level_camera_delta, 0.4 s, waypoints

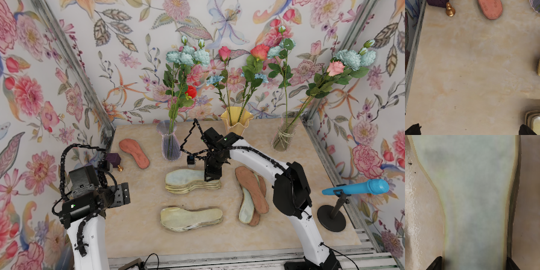R 2 785 446, -37 93 -2, 2 3 100, 51. L -318 663 305, -11 83 55, 98 0 19, 81. Camera 883, -2 76 65, 100 2 0

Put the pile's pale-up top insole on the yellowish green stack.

R500498502501500500484 L500500500500500500501
